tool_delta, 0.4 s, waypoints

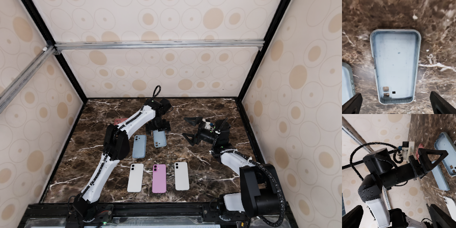R 72 674 474, -83 14 54, -5 95 -32, 94. L -75 827 538, 3 100 3, 99 -3 16, 94. Camera 885, 0 77 64, 100 0 0

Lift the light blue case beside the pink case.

R498501501500499500501 L504494554504497500501
